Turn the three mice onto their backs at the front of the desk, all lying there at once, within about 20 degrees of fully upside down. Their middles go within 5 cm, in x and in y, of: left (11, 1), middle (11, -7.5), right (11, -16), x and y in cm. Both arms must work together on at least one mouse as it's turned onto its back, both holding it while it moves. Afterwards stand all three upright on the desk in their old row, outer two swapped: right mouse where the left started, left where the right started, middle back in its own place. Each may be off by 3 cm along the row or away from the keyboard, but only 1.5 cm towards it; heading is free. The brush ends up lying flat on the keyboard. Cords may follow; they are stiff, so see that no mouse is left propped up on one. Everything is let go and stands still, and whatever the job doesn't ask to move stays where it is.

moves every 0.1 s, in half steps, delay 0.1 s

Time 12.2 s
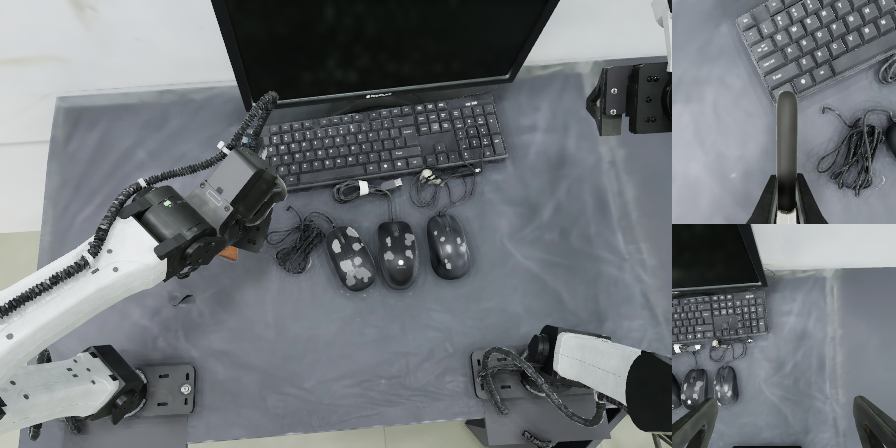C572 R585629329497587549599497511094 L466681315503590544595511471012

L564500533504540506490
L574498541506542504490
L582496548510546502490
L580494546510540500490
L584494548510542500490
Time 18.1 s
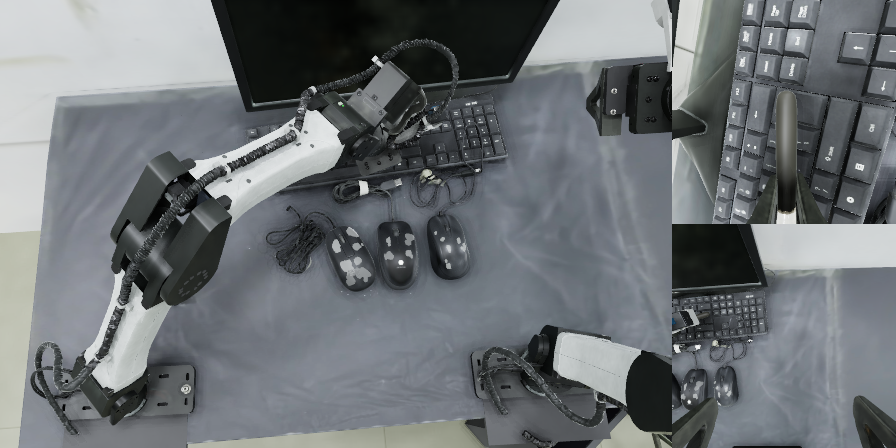C572 R585629329497587549599497511094 L519695352525587542536532412014

L500500500500500500513
L502502492
L502504492
L502504492
L493478480498502498500
L487452469500502496500
L478434449498490494500
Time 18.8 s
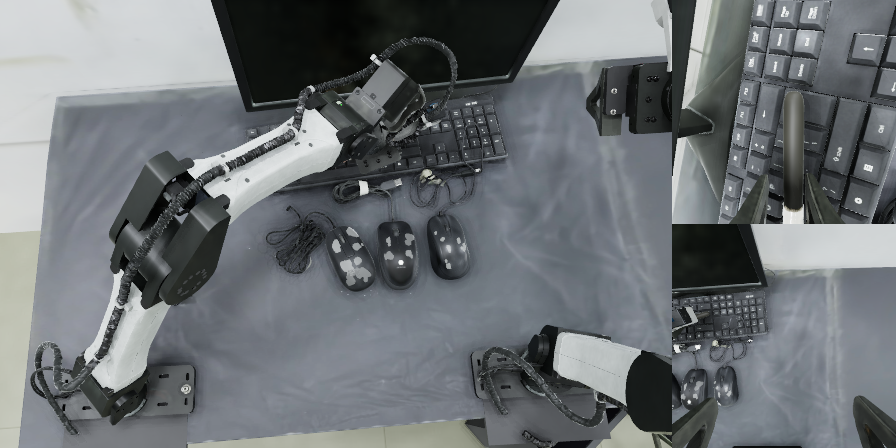C572 R585629329497587549599497511094 L518695352525587542536532412026

L477416441496478490500
L484418449493462486508
L484434459489452486508
L480460465483444489508
L474476465482440493500
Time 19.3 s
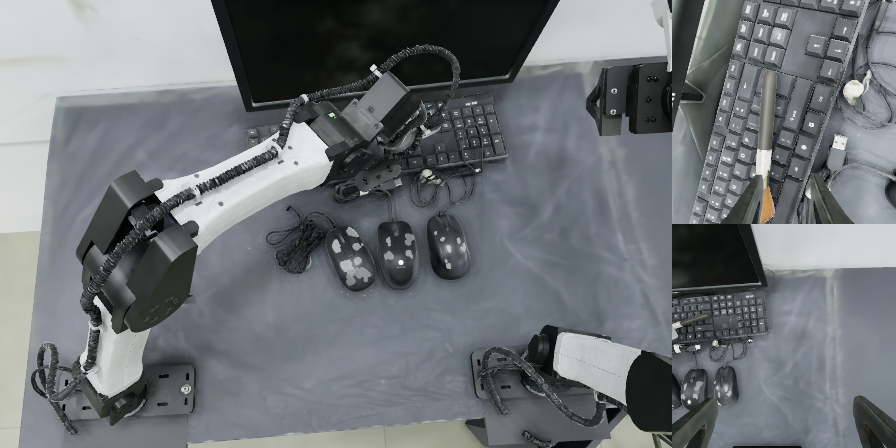C572 R585629329497587549599497511094 L516687340524589538550522416035

L474470467482438493506
L479462471486436493500
L481454473488436493506
L483450475490436490505
L483452475488436493507
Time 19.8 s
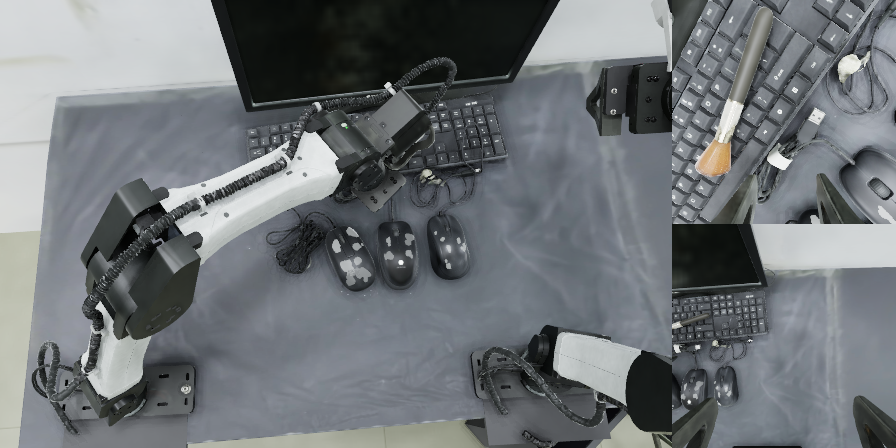C572 R585629329497587549599497511094 L513689330514595529575509434044

L481452473488436493500
L483450473488438493506
L483456469488438493500
L482458465486438493506
L484456465484438491500
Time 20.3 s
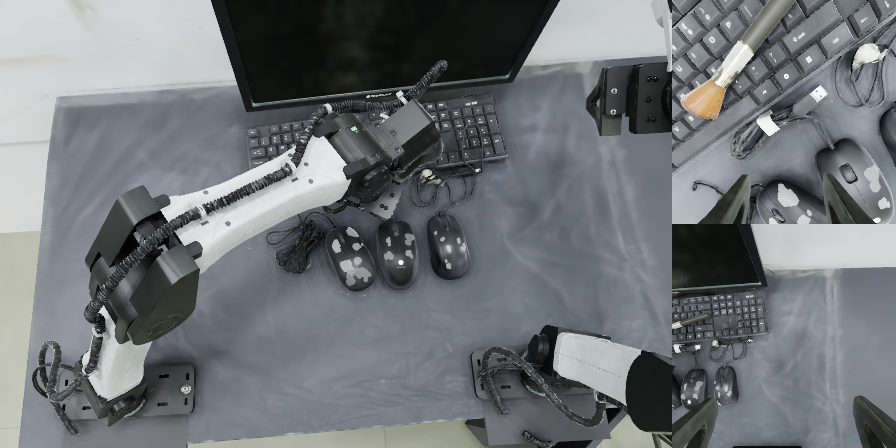C572 R585629329497587549599497511094 L510688323507597521593502463053

L486454463483440489506
L488454463483440489505
L488452459483440489507
L488452457483440489505
L488454457483440489506
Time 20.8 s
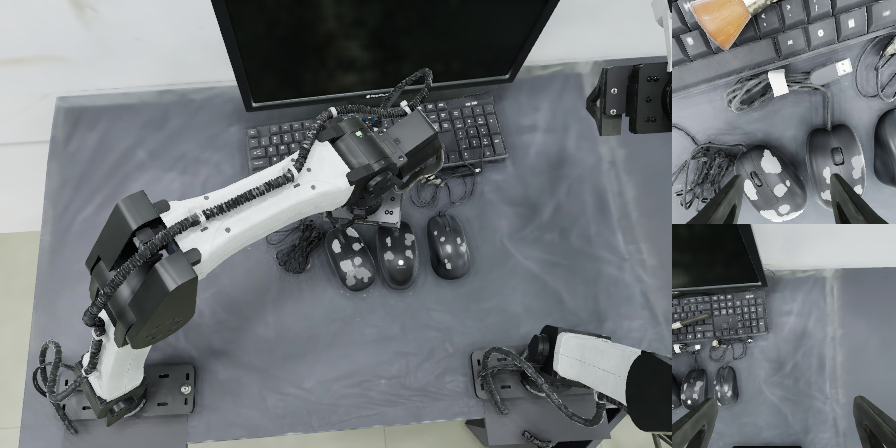C572 R585629329497587549599497511094 L509687315505599511600495496063

L484458455482440491500
L480480447484444493500
L475500443486452497500
L478508447490458498500
L495500468498466494500
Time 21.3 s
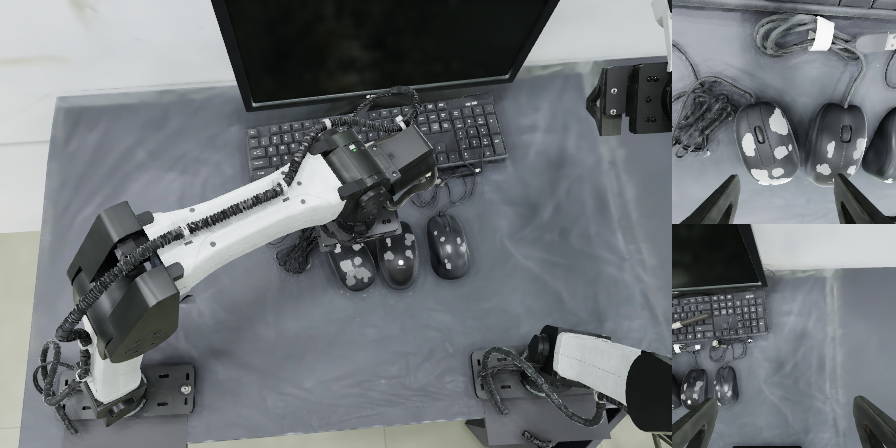C572 R585629329497587549599497511094 L505688303504600500597496526067

L503494484504472492500
L506490494508478490500
L504490496508482490500
L504488498508486492500
L506488500508488492500
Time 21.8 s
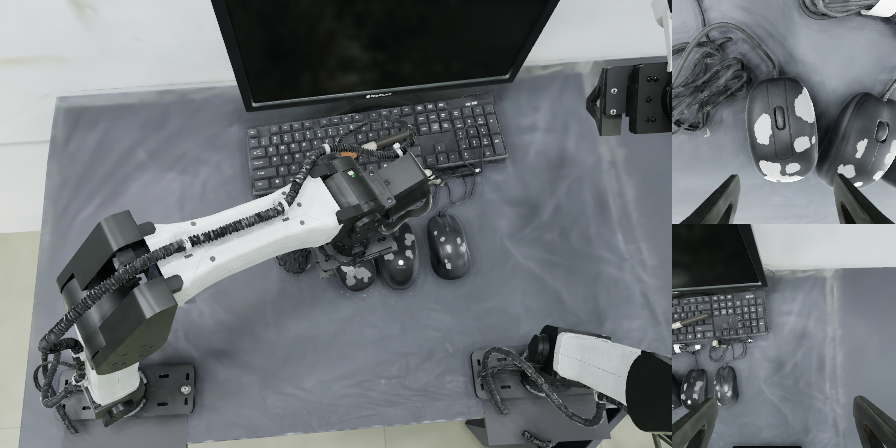C572 R585629329497587549599497511094 L504692299504600499593496536067

L506488500508488492500
L504490498508488494500
L504486500508490494500
L506480506508492494500
L504476508508494494500
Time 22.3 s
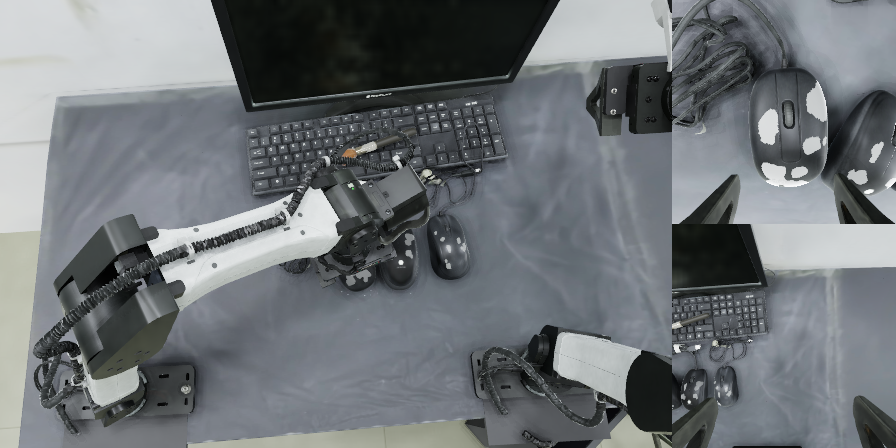C572 R585629329497587549599497511094 L505694296505600499592496540067

L502476510508494494500
L502476510508496494500
L502476510508496494500
L502480510508496496500
L500488508506498498500
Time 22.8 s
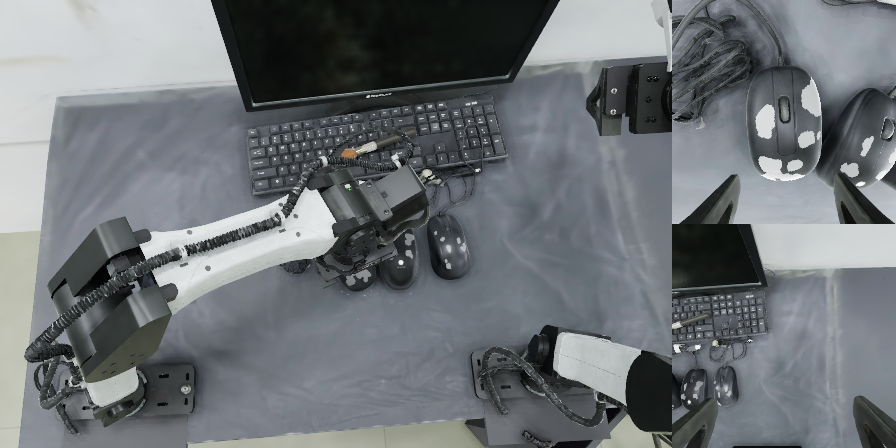C572 R585629329497587549599497511094 L505692297508600501591492541067

L498498506
L496500506
L496502506
L496502504
hold
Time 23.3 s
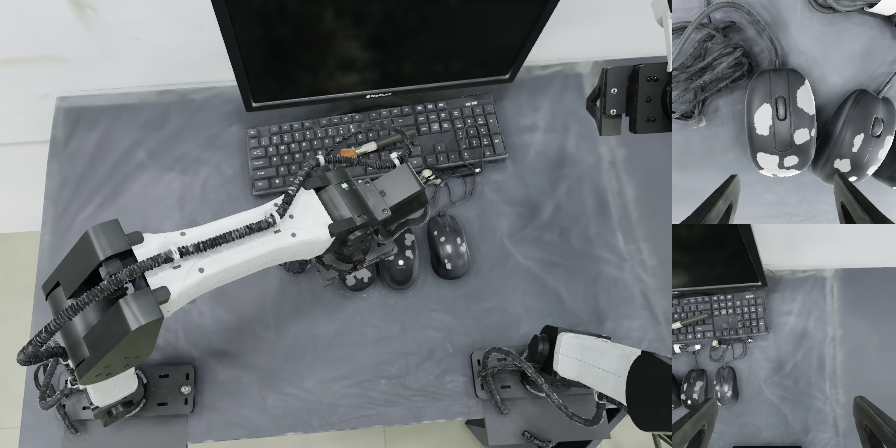C572 R585629329497587549599497511094 L505691297508600503591492541067

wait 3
L500514498498498504500
L502528496496498506500
L502540496494498510500
L502550494493498512500
L500556494491498514500
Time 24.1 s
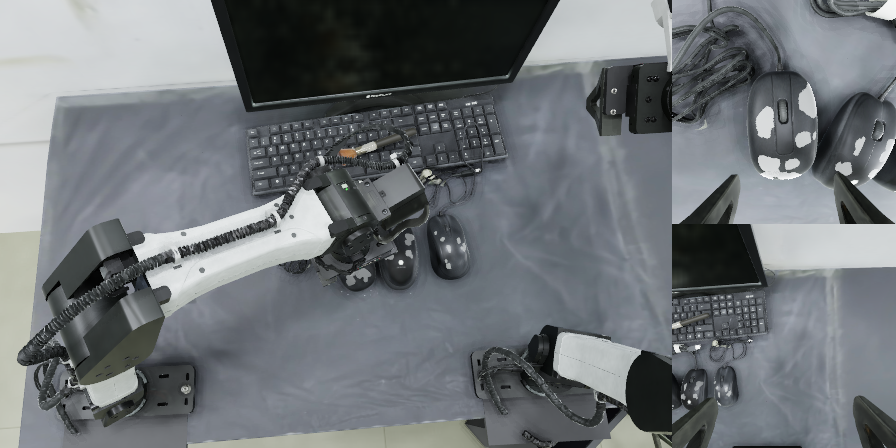C572 R585629329497587549599497511094 L505693298507600503590493542067

L502550496493498512500
L504542496494498510500
L504538498494500508500
L504540498494500508500
L504542498492500510500
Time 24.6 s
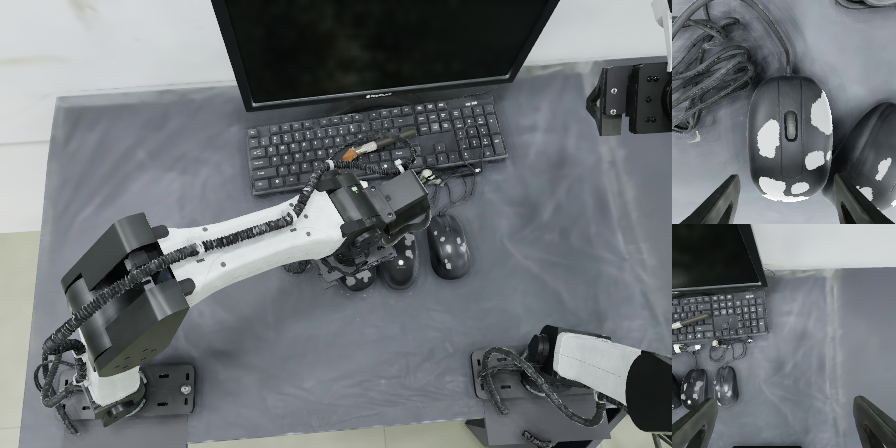C572 R585629329497587549599497511094 L505697297503600501590497543067

L504542498492500510500
L506536498494500508500
L506526498494500506500
L506520500496500504500
L506518500496500504500
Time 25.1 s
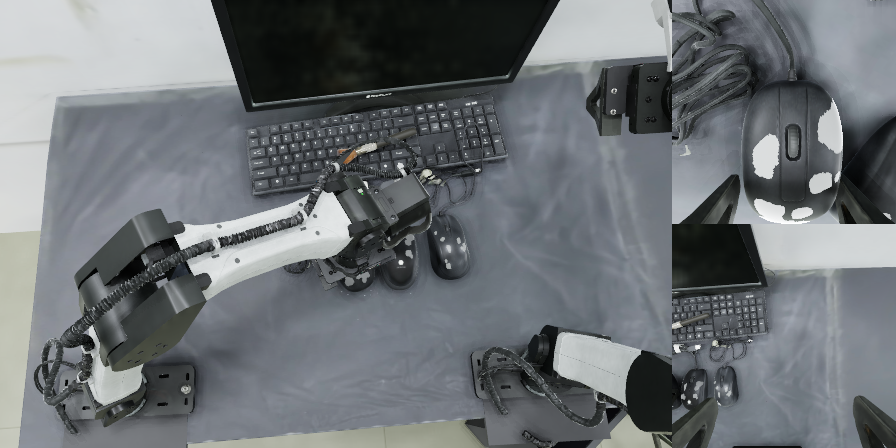C572 R585629329497587549599497511094 L504700297500600499590500543067

L506518500496500504500
L506518500
L506516498
L504508498
L504502498
L502498496
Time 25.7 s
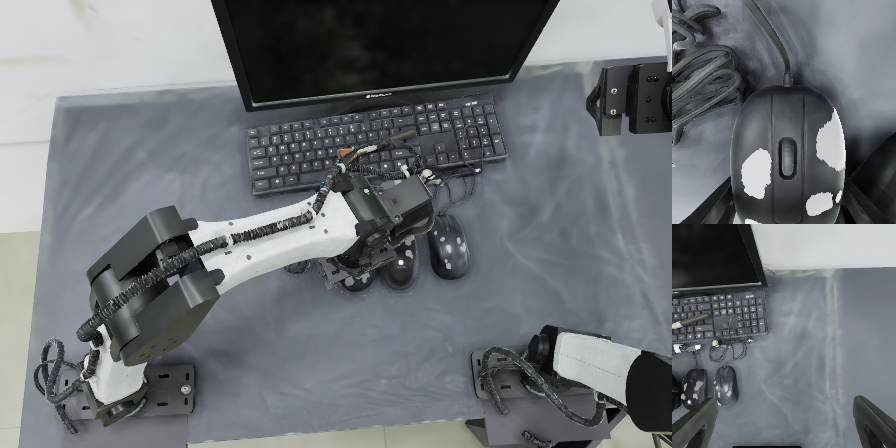C572 R585629329497587549599497511094 L505703298499600499590502543067

L500500496
L498502494
L496502496
L496502496
L496500496
L496500496
L496502496
L496502496
L496500496
L496500496
L496500496
L496500496
L498500496
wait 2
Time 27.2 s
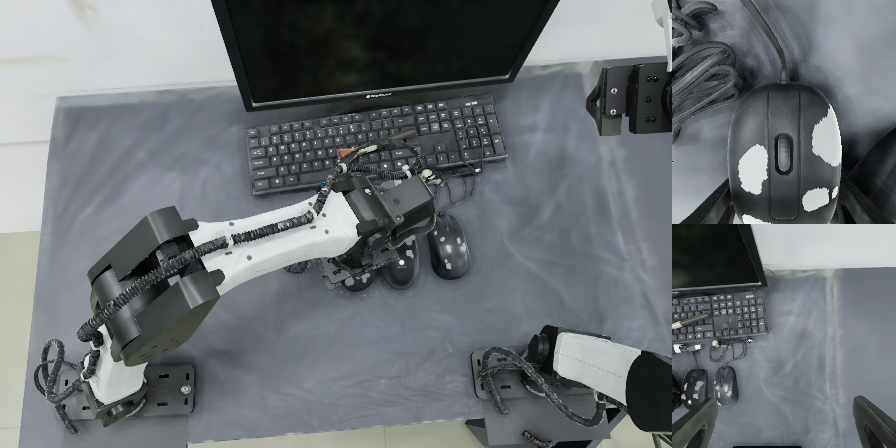C572 R585629329497587549599497511094 L505703297498600498590502543067

hold
hold
L500502500500500500481
L500500500500500500481
L500500500500500500487
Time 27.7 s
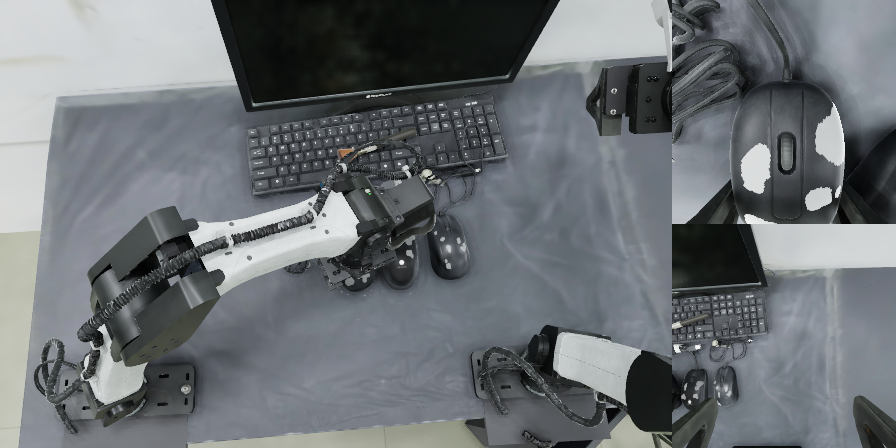C572 R585629329497587549599497511094 L505703297498600498590502543061

L500500500500500500487
L500500500500500500487
R484502497498498510500 L500472502504500494490
R466504492495496520500 L500444502507500486490
R443508487493492532500 L500416502511504473490
R427512479490490543500 L500388502514506461490
R429512479488490541500 L504392506514506461490
R421514474486490545500 L511394512516510455490
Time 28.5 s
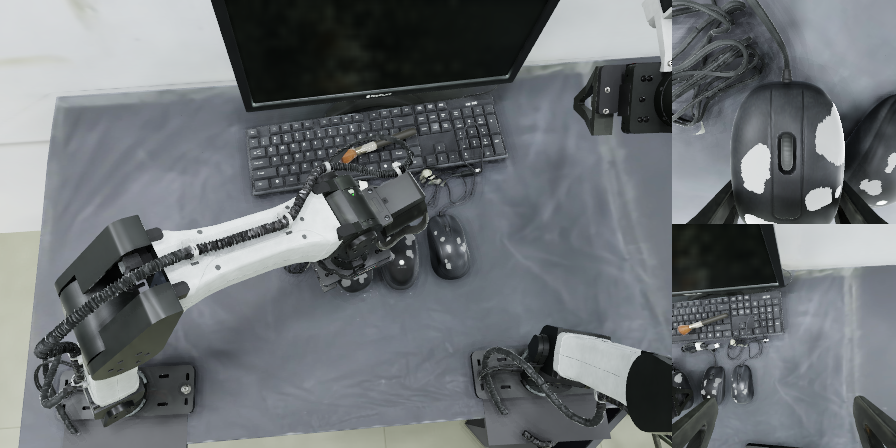C572 R579630328484586548599510514094 L504692295508600500590492542061

R413514472484490549500 L513402515516512451490
R425514473486492543500 L509422518514512457490
R419510470486490547500 L513408521518512451490
R412506466486490551500 L519398525521514443490
R400504463487488559500 L513394523523516437490
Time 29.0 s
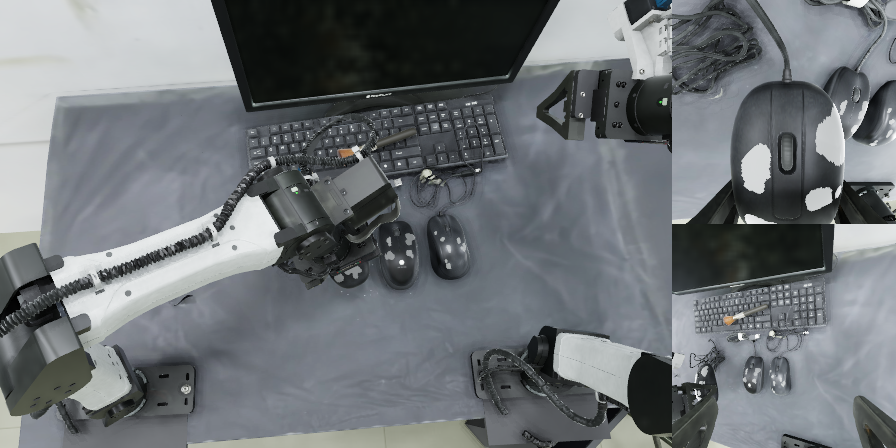C572 R567634326462584539593534516094 L502680294527596503589474538061

R394496463489488561500 L511390524525518433490
R394490469491488562500 L511394524527518431490
R395486473493488564500 L511398524527520429490
R397486475493488564500 L511398524529520429490
R397484475493488564500 L511394524531522426490
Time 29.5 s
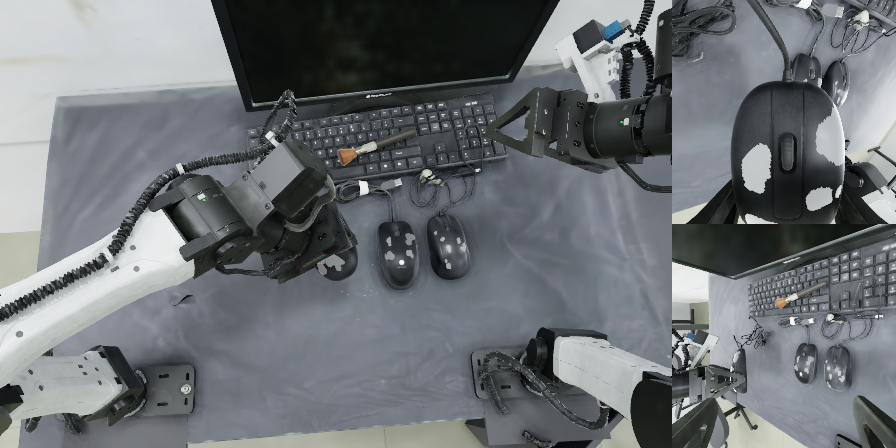C572 R550637320435570528575564516094 L497669295554584505579447532061

R397480477495488566500 L511388522535522424490
R399478477495488566500 L511384520537522424490
R403474478495490566500 L509380518536522422490
R405470482495490564500 L509376516538522422490
R415464486497490560500 L505374514540522422490
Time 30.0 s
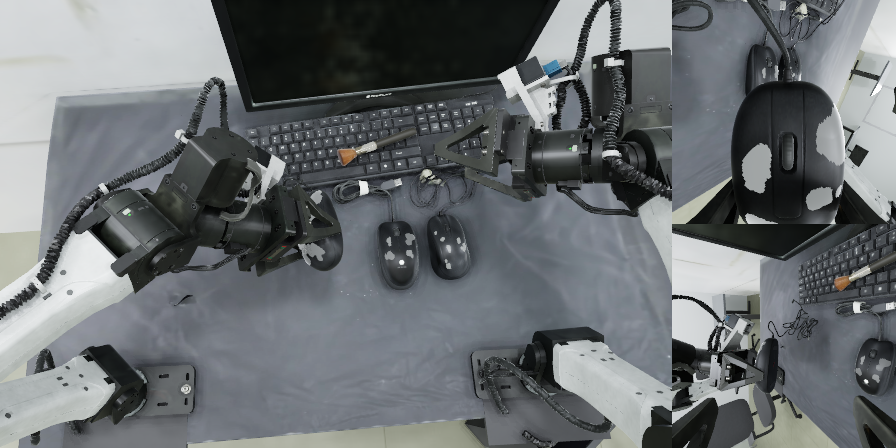C572 R533641315414546519549586512094 L494659296579561505558423526061

R423460488499490556500 L501370512543524424490
R434458491500490552500 L500376510543522430490
R437458489502490548500 L500382506541518438490
R443458489504490546500 L502400500538516452490
R445456487506490544500 L504414500534512464490
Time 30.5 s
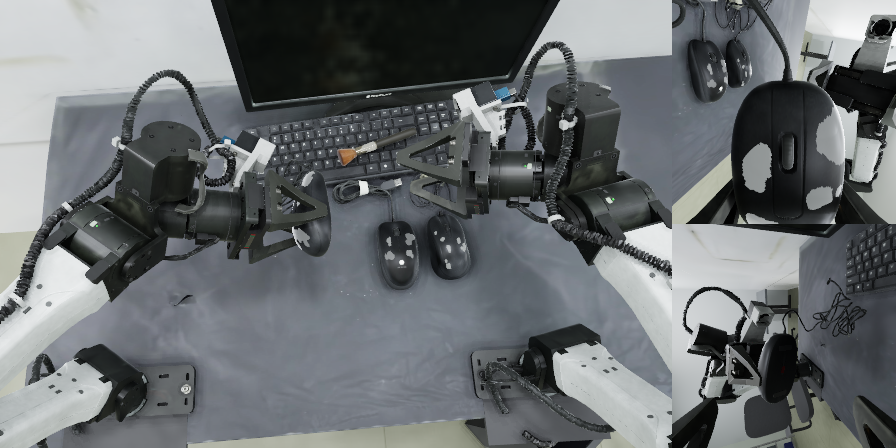C572 R520643313404523514525597506094 L494650298593536503535408518061

R449454484506490544500 L502426502533508472490
R449454484508490542500 L500436502531504477490
R451460488506492542500 L498440504529504479490
R454468492504494540500 L498442504529502479490
R470466497505500532500 L498448504527502481490
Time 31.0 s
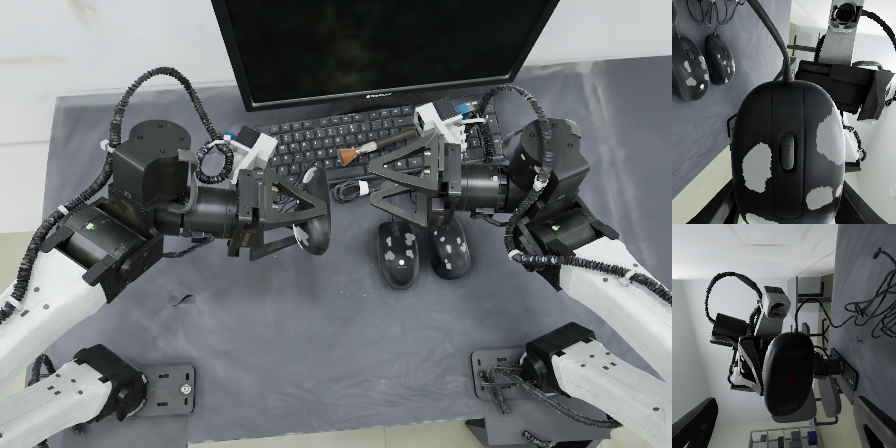C572 R510644309400503506503600503094 L494646298595530502530405513061

R474462499507502530500 L502460506521502485490
R478460499509504528500 L504474508516500489490
R478474497507502526500 L504482508512500493490
R482482497503504522500 L502490508508500496490
R488480501505504518500 L500494504
